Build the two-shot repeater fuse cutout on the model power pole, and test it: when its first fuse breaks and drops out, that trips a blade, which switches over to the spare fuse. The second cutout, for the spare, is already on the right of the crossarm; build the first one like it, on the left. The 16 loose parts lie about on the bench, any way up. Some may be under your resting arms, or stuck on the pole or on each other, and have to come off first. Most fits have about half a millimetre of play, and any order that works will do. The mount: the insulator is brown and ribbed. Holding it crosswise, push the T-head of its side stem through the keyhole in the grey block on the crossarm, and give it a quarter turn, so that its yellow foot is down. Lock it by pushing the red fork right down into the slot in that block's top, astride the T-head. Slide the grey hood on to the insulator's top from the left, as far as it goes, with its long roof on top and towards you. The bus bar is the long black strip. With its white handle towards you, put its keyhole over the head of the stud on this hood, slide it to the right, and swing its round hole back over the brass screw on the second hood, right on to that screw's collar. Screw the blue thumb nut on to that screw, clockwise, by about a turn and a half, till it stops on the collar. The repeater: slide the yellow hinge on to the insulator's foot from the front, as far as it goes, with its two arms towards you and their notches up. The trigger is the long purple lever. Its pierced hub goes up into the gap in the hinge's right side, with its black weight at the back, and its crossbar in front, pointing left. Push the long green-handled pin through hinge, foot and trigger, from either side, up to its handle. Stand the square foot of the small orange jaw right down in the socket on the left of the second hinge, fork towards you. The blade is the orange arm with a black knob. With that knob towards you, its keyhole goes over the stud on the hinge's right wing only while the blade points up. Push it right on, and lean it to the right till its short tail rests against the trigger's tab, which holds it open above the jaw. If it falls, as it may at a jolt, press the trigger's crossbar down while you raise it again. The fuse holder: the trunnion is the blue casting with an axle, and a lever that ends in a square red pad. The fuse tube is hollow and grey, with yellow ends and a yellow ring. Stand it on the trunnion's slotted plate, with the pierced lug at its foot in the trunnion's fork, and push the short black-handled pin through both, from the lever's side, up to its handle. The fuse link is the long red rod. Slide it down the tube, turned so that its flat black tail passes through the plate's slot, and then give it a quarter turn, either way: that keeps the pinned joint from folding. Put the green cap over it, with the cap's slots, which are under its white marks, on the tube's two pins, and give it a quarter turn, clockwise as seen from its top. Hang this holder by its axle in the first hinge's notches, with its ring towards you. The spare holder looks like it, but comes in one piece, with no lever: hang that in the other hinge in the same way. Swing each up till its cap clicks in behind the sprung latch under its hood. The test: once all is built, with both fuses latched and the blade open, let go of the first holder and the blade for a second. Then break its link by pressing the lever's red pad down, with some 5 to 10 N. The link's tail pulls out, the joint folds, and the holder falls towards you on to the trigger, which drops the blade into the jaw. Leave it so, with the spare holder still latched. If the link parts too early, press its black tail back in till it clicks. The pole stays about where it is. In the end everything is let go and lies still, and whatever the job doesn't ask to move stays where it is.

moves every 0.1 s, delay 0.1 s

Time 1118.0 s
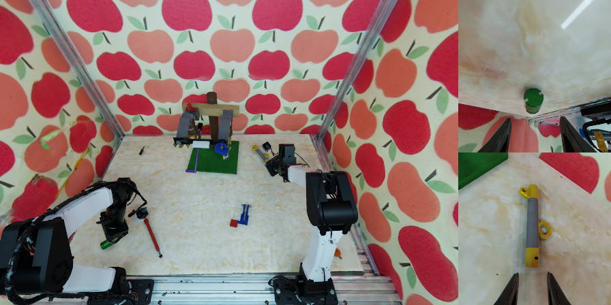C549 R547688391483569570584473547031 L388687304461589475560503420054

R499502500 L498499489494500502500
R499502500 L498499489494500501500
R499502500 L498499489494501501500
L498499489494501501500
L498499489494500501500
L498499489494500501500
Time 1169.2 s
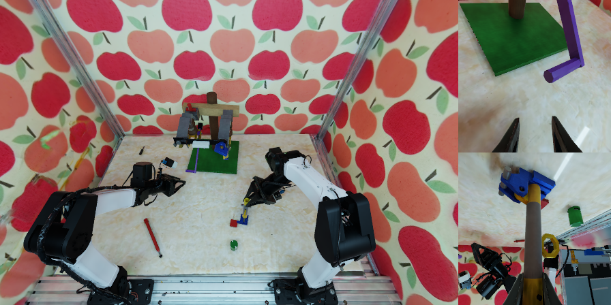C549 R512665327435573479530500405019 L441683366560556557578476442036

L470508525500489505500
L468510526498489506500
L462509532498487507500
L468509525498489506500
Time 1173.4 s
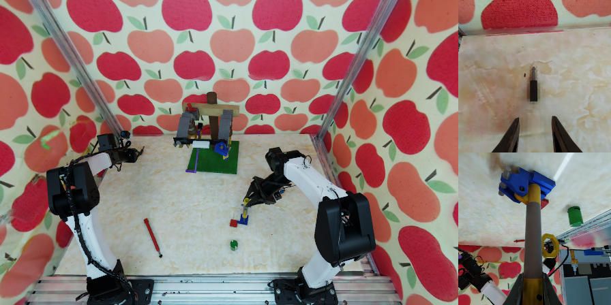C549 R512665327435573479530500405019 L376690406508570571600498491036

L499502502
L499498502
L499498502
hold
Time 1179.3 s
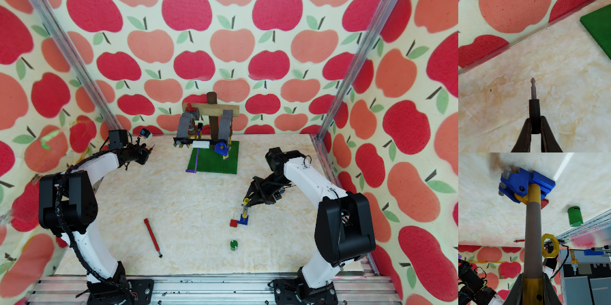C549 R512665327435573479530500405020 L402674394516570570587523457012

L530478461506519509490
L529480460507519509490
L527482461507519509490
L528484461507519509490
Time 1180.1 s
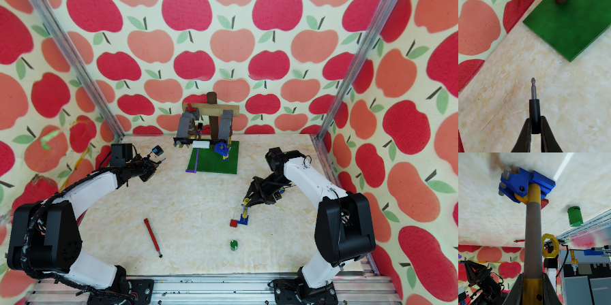C549 R512665327435573479530500405020 L418669371526569568563541434012

L525495463508519507490
L525497461508519508490
L524499460509520508490
L522499462508519507490
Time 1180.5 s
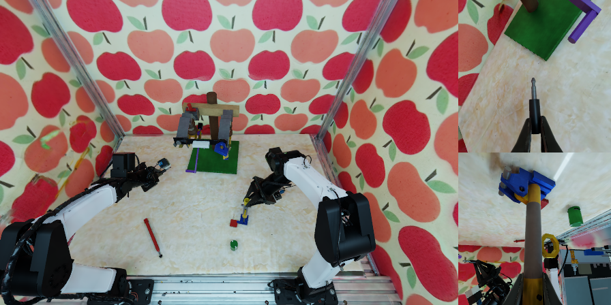C549 R512665327435573479530500405020 L425670360531568566548549427012

L526501465509520506490
L531504468509522505490
L528505473507520504490
L533505481507520502490
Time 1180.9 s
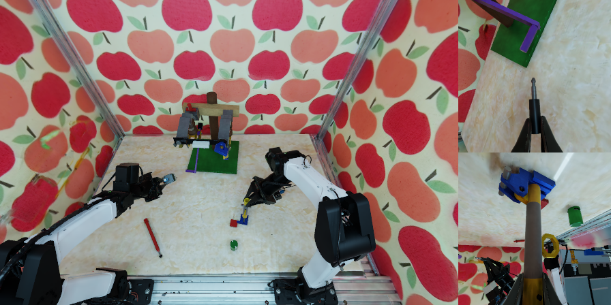C549 R512665327435573479530500405020 L433673351539567563530555422012

L538503489507519500490
L543505490507520499490
L545511490505520498490
L544513489504519497490
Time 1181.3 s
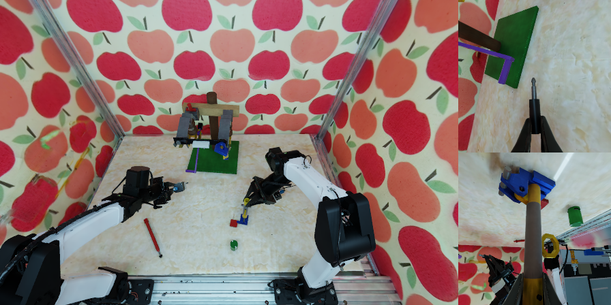C549 R512665327435573479530500405020 L445675349549565559516560421012

L545512489504519496490
L546511489504519496490
L545510488503518495490
L545510488503518495490
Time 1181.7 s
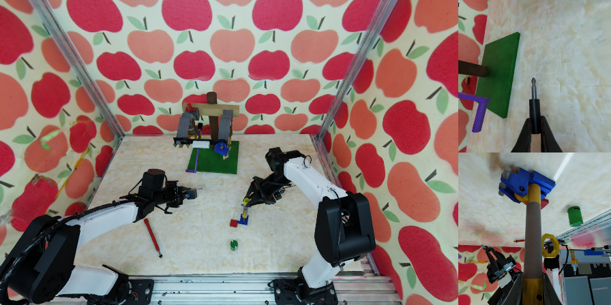C549 R512665327435573479530500405020 L459681347559564550503560420012

L533503491504514495490
L533500491504514495490
L536499490505514494490
L544503486504517494490
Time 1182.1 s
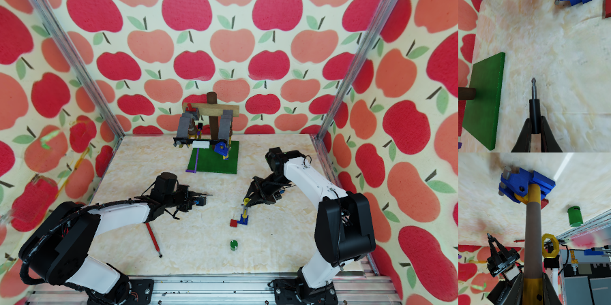C549 R512665327435573479530500405020 L469686345566562543495561421012

L534502487503514495490
L530501487503513495490
L528499488503512494490
L528500487503512494490
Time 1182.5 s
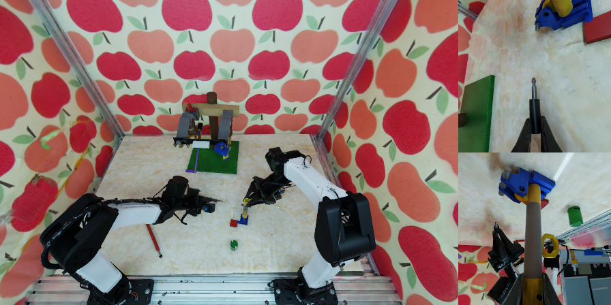C549 R512665327435573479530500405020 L479690341572560535487561422012

L526501485502512495490
L521499487502510495490
L516496491502508496490
L514494493502506496490
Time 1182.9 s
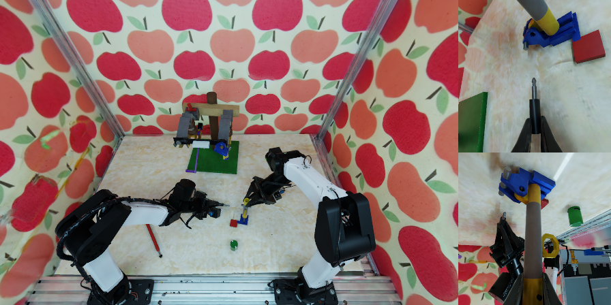C549 R512665327435573479530500405020 L486692338575558530482562424012

L513493494502505497490
L513493494501504497490
L512495494500503498490
L510496495
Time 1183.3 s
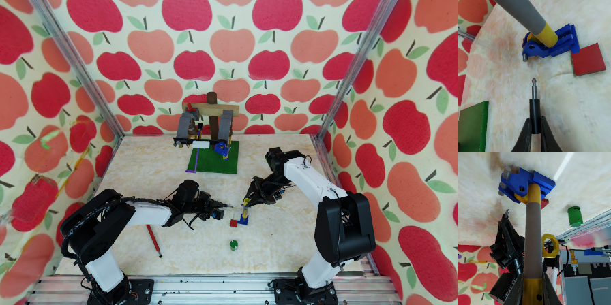C549 R512665327435573479530500405020 L490691337577557528481564425011

L509497496
L506497497
L503497498
L501497499
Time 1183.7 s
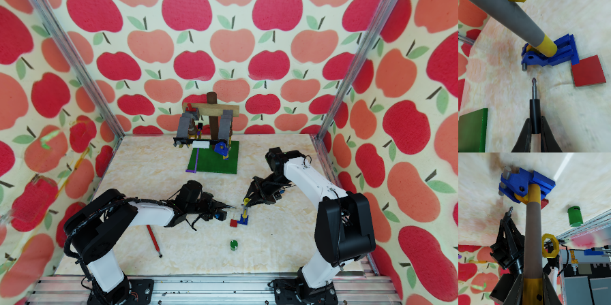C549 R512665327435573479530500405020 L492691336578557527480563425011

L500497500
L500497499
L500498499
L500498499
L500498499
L500497499
L500497499
L500497499
L500497499
L500497499
L500497499
L505497498501500498490
L509498498
L508498498
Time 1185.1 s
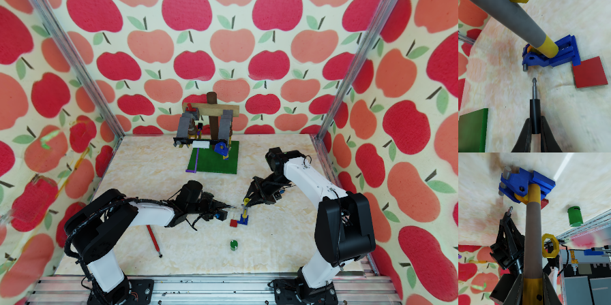C549 R512665327435573479530500405020 L493691336578556528481564425011

L508499499501501498490
L507499500
L509498500502501498490
L507498499
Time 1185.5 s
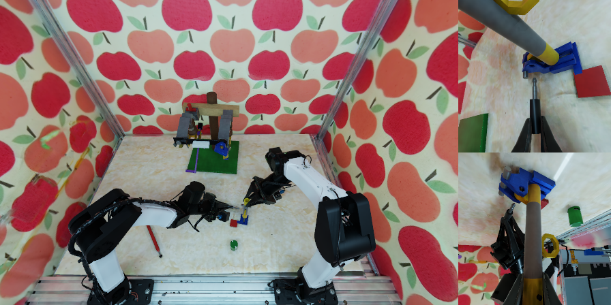C549 R512665327435573479530500405020 L495691335579555527481564426011

L507498499
L507498500
L507499500
L504499500
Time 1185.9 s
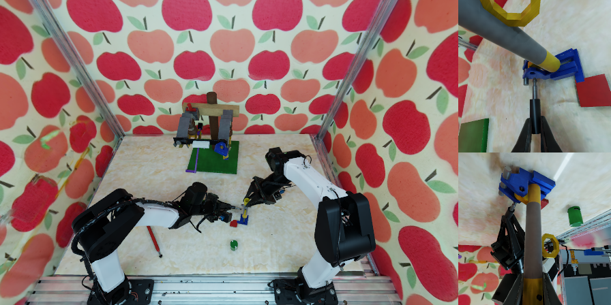C549 R512665327435573479530500405020 L498691335580554527481565427011

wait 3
L500499501
L499500502500499499490
L499500502
L499500502
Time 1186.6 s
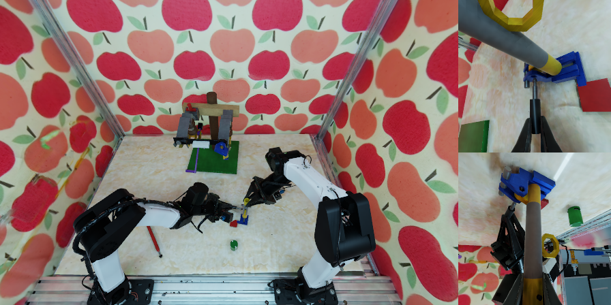C549 R512665327435573479530500405020 L499691335580554528481566427011

hold
hold
hold
L498501501
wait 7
L501501498
L502501497
L503501497500501500490
L503501498
L503501498
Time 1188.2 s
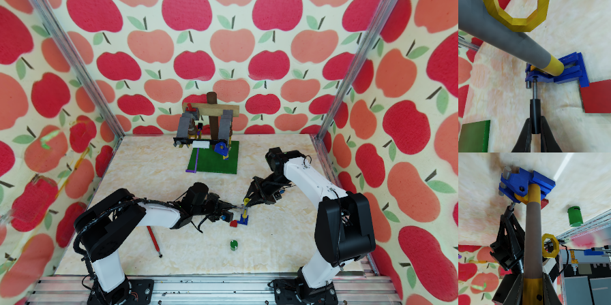C549 R512665327435573479530500405020 L499691335580553528482566427011

L504500498
L506499498
L509499497
L508498498
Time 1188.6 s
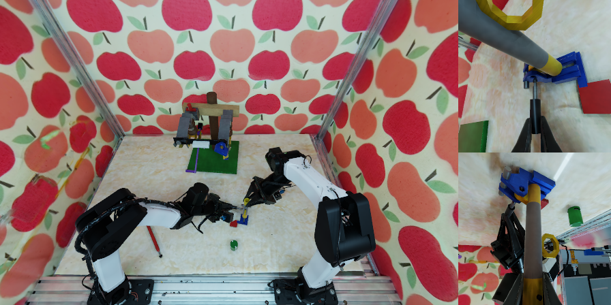C549 R512665327435573479530500405020 L499692335579554528482565426011

L508497498
L507495498
L507495498
L507495498
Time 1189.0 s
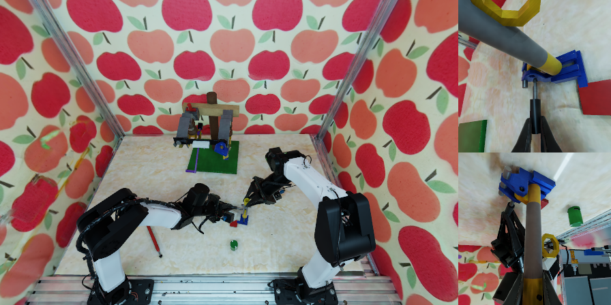C549 R512665327435573479530500405020 L499692335579554529482565426011

L507495498
L507495498
L507495498
L507495498
L507495498
L506495497
L506495497500502497490
L505495497500502497490
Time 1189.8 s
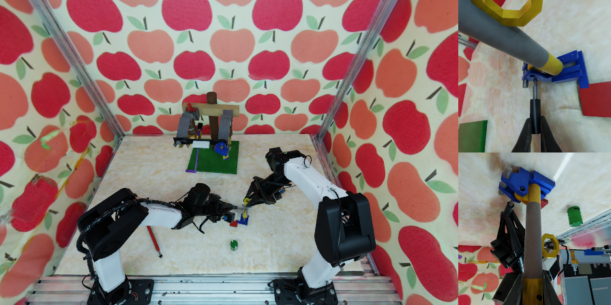C549 R512665327435573479530500405020 L499692336579555529482565426011

L505495497500502497490
L505495497501502498490
L505495497501502498490
L505495497501502498490
L505495497501502498490
L505495497501502498490
L505495497501502498490
L505495497501502498490
L505496498501502498490
L502495499501502497490
L499495501501503497490
L497495501501503497490
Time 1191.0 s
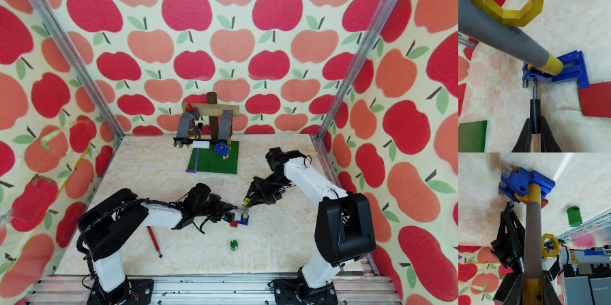C549 R512665327435573479530500405020 L500692335579555529482565426011

L495496502501504497490
L493496502501504497490
L493496502501504497490
L493498501500503498490
L492501502
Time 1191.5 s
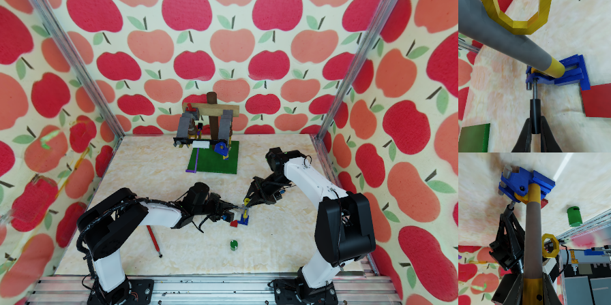C549 R512665327435573479530500405020 L500690335581552527482566427011

L491502502
L491502502
L492502501
L492502501
L492502501
L491502502
L491502502
L491502502
L492502501
L492502501
L492503501
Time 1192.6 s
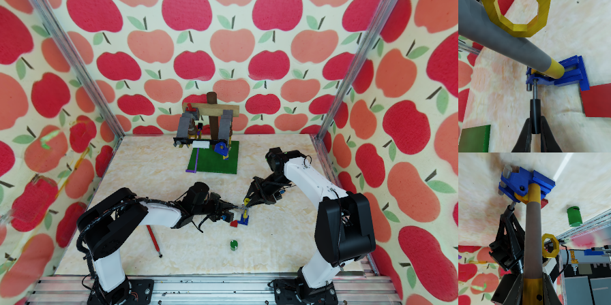C549 R512665327435573479530500405019 L500690335582551526481566428011

L493502501
L493503501
L493503501
L493503501
L493503501
L493503501
L493503501
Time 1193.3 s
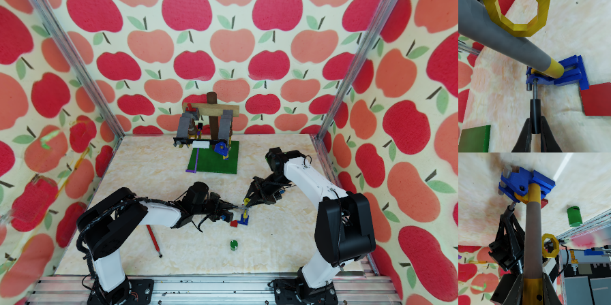C549 R512665327435573479530500405019 L500690335582551525481566428011

L494503501
L495504500
L495505500500498503490
L495505500500498503490
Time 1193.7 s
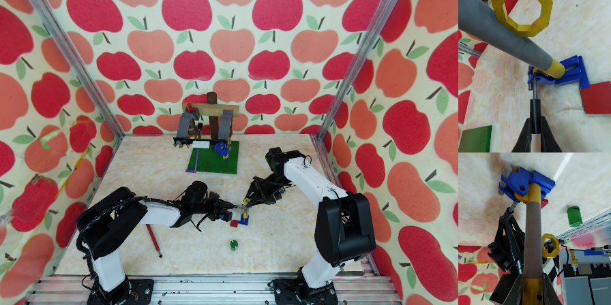C549 R512665327435573479530500405019 L500690336583550524481567428011

L495505500500498503490
L497505499499498502490
L499506497499498502490
L499506498499498502490
L498506499499497502490
L498506499498497502490
L498506499498497502490
L498506499498497502490
L498506499499497502490
L498506499499497502490
L498506499499497502490
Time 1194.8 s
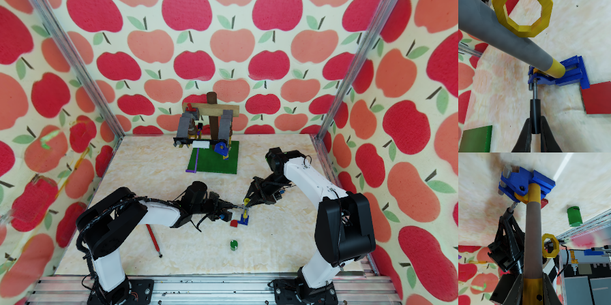C549 R512665327435573479530500405019 L500690336583549525482567428011

L498506499498497502490
L498506499498498502490
L498506499498498503490
L498506500499498503490
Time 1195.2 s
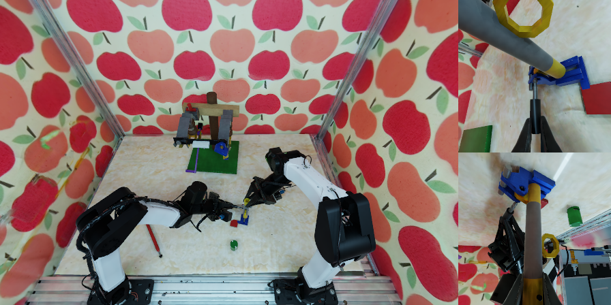C549 R512665327435573479530500405020 L500689335583549525482567428011

L498506499499498503490
L494502501499499501490
L490499503500499500490
L490499503
L492499502
L494498502
L495498501
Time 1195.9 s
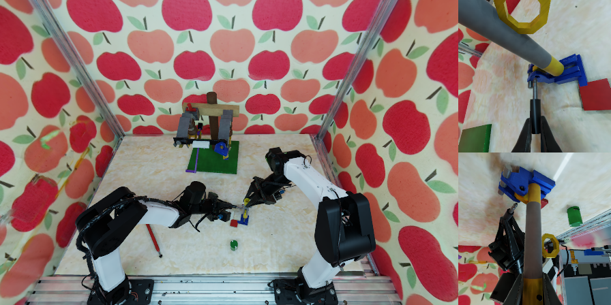C549 R512665327435573479530500405020 L499690335584548524482567428011

L495498502
L495498502
L495498502
L495498502
L495498502
L495499502
L496499502
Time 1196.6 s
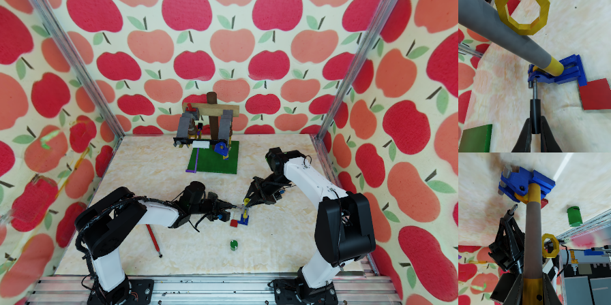C549 R512665327435573479530500405020 L498689336584548524483567428011

L497502501
L498503500
L498503500
L498503500
L498503500
L498503500
L498503500
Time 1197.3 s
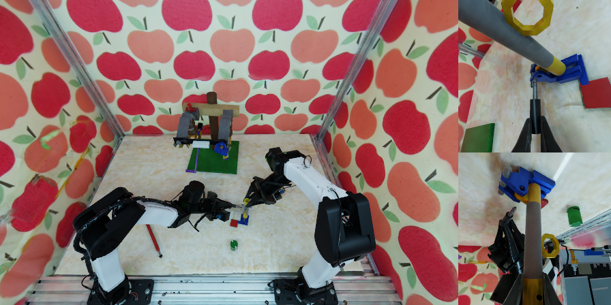C549 R512665327435573479530500405020 L498689336584548524482567428011

L498502501
L499501501
hold
hold
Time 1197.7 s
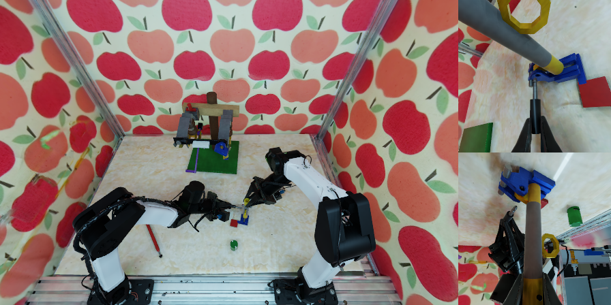C549 R512665327435573479530500405020 L498689335584549524482567428011

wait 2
L501502500
L503505499500499501490
L506506498499499502490
L506507498
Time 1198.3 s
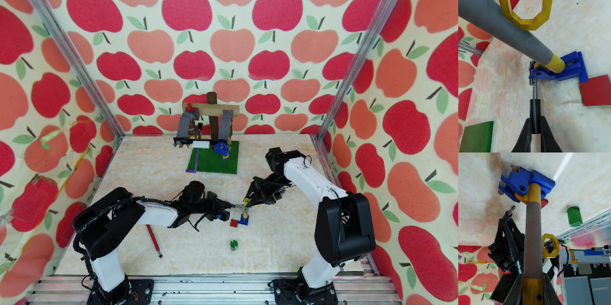C549 R512665327435573479530500405020 L497689336583549526483567428011

L506507497
L505506499
L503505501
L503505500
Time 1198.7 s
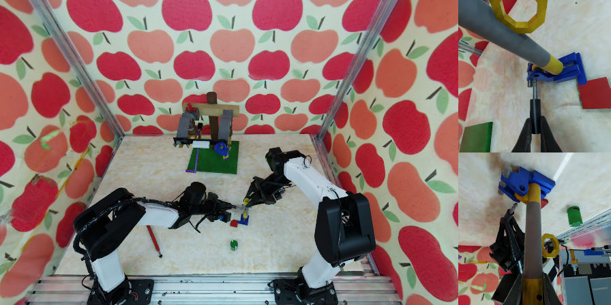C549 R512665327435573479530500405020 L498690335582550526482567428011

L503505500
L503505500
L504505500
L504505500
L503505500
L503505500
L503505500
L503505500
L503505500
L503505501
L502504501
L502501501
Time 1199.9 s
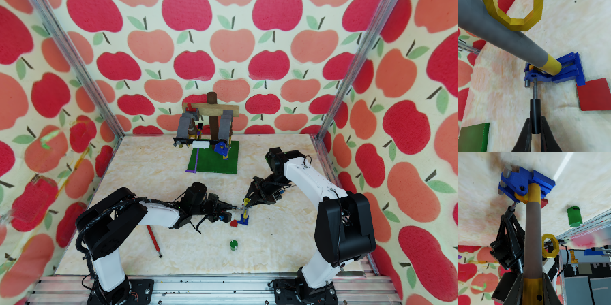C549 R512665327435573479530500405020 L499691335582551525482566427011

hold
L501499501
L501499502
L501499502
L501499502
L501499502
L501499502
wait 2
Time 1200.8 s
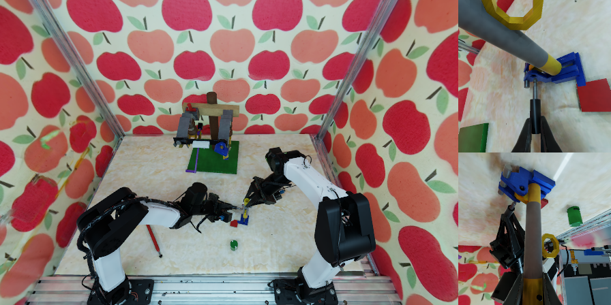C549 R512665327435573479530500405020 L499691335582551525482566427011

hold
hold
hold
L501499500500499499490
L501498499
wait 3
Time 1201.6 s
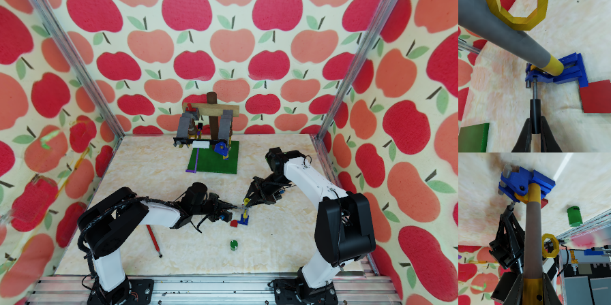C549 R512665327435573479530500405020 L499691336582550526483566427011

hold
hold
hold
hold
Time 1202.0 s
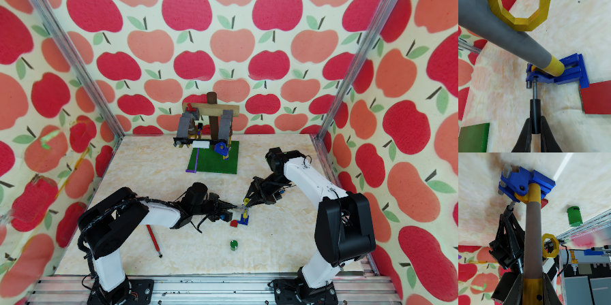C549 R512665327435573479530500405020 L499691336582550526483566427011

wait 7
L501499500
L502499500
L503499500
L503498501
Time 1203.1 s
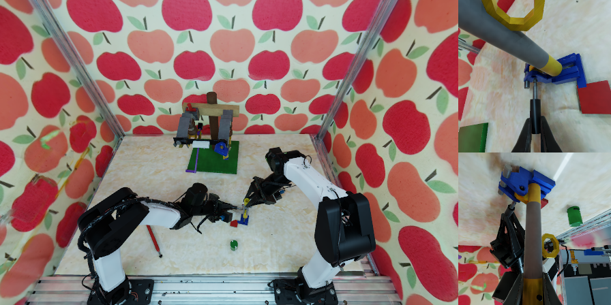C549 R512665327435573479530500405020 L499691335582551526483566427011

L503498501
L503498502
L504498502
L505497502
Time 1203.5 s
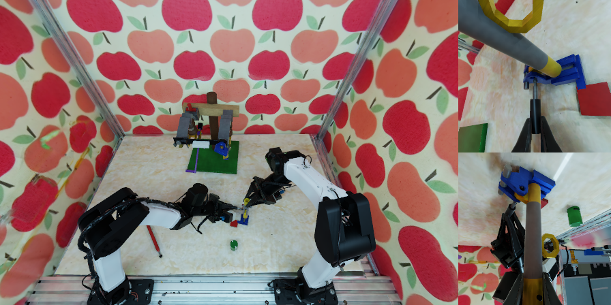C549 R512665327435573479530500405020 L499691335582551526483566426011

L507497501
L509497500
L509497501
L508497500
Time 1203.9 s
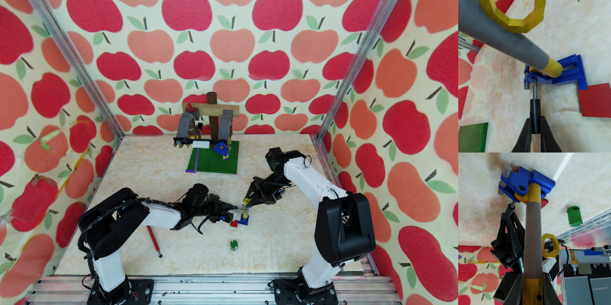C549 R512665327435573479530500405020 L500691335582551527484566426011

L507498500
L505499501
L505499501
L505499501
L505499501
L505499501
L504500500
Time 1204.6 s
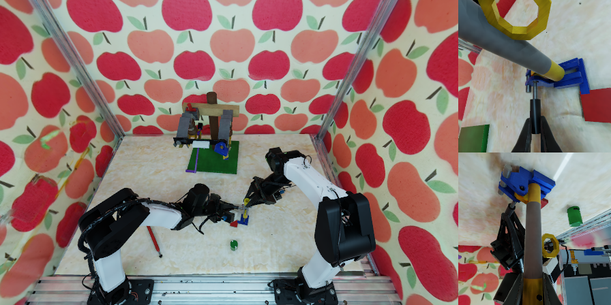C549 R512665327435573479530500405020 L501691335582551527483566427011

L503500500
L502500500
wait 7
L499500502
L497500502
L496500501500500498490
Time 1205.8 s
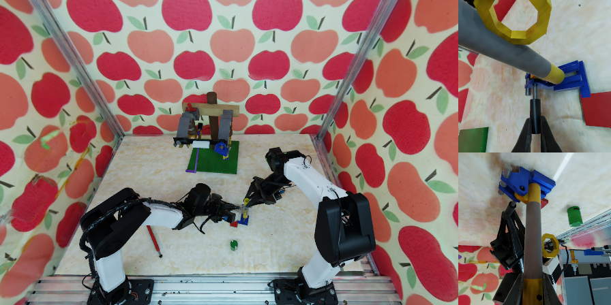C549 R512665327435573479530500405020 L502691335582551526483566427011

L496500500
L497500499
L497500499
L496500499
